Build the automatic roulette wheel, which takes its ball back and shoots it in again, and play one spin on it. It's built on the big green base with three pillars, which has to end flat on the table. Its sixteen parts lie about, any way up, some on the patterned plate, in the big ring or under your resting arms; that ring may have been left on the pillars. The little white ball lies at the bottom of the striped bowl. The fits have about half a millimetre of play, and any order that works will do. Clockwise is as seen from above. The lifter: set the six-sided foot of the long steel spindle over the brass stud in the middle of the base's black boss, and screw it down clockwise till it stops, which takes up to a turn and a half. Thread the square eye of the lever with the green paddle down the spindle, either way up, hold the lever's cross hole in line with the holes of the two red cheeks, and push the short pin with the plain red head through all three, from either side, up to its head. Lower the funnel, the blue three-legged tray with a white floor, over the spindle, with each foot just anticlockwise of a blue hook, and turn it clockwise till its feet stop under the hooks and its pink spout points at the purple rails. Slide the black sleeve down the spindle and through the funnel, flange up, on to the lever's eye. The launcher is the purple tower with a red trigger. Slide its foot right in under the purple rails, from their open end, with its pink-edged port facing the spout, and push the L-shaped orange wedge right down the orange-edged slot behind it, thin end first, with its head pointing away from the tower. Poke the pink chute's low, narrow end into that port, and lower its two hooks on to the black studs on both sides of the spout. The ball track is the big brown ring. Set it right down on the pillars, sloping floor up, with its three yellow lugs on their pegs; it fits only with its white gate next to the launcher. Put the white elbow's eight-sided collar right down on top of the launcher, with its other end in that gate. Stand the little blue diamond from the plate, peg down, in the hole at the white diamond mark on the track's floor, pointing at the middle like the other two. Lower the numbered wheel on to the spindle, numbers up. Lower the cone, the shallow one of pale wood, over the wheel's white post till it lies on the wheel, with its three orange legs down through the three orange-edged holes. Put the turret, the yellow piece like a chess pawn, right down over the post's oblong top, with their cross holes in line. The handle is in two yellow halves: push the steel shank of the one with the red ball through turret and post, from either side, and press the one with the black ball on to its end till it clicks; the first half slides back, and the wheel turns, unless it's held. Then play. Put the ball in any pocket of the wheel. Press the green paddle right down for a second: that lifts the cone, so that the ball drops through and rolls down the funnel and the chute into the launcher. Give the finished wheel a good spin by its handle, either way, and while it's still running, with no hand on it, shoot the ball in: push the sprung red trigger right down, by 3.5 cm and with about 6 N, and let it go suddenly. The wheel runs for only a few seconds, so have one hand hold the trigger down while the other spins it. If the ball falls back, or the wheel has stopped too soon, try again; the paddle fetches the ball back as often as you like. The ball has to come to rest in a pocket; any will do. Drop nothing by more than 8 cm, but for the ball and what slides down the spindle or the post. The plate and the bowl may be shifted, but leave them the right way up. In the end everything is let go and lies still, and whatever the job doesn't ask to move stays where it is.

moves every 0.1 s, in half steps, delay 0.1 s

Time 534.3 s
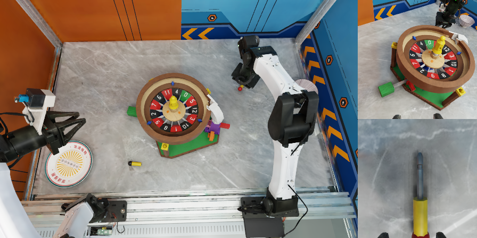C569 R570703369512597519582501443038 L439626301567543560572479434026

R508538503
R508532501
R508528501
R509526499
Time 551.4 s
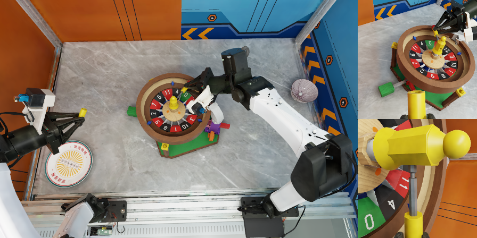C569 R506661341419553525455417532013 L439626301567543560573478435015

hold
R499498502500498500490
R498498499
R496498499
R494498494
R491498490
R490498488
R491500488
R493500489
R493500491
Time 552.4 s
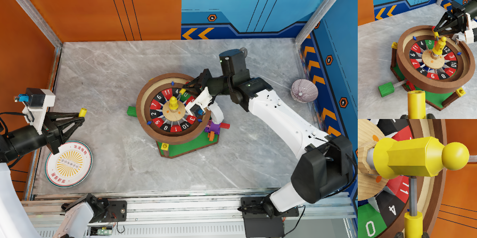C569 R505661339419553524455417532013 L439626301567543560573478435015

R495498496
hold
hold
hold
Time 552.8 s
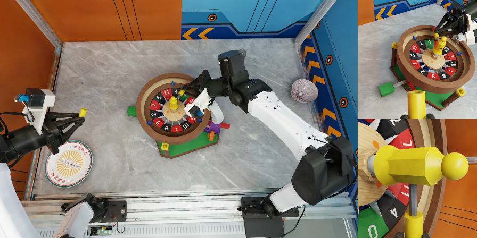C569 R504661338419554524455417532013 L439626301567543560573478435015

hold
R497498497
R495498492
R488498485
R487500483
R488500485
R491500488
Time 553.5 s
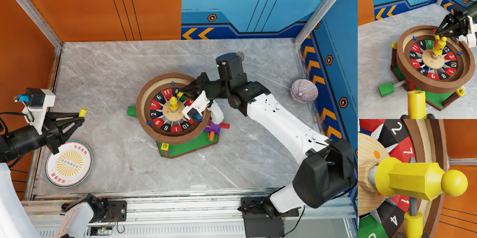C569 R502661336419553524455417532013 L439626301567543560573478435015

R491500490
R491500490
R491500488
R493500491
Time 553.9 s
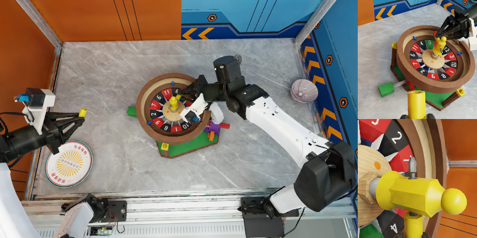C569 R501661334419553524455417532013 L439626301567543560573478435015

R495500496
R498500499
hold
hold
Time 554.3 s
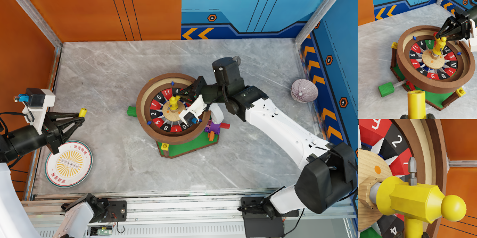C569 R500661333419554524455417532013 L439626301567543560573478435015

L510510508493502495490
L520520516486506491490
L543542533471512485490
L557558548457514482490
L576574555447514481490
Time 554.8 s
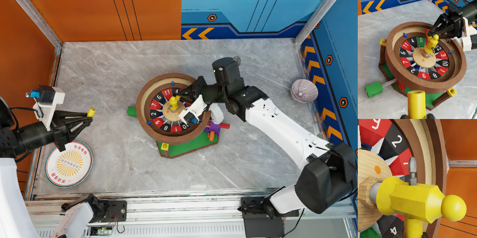C569 R500661333419553524455417532013 L445631303573545551566467433015

L583578558444510484490
L595580548445508488490
L602576541447506493490
L607576528448504496490
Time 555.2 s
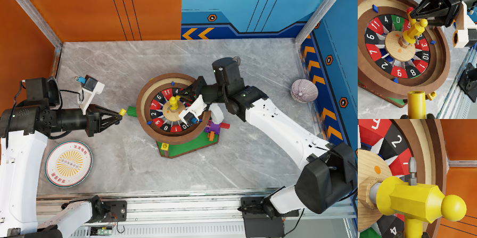C569 R500661333419553524455417532013 L462645308583550525554441440015

L610576521451502499490
L600566517459498502490
L589554520465496502490
L562530533480492501490
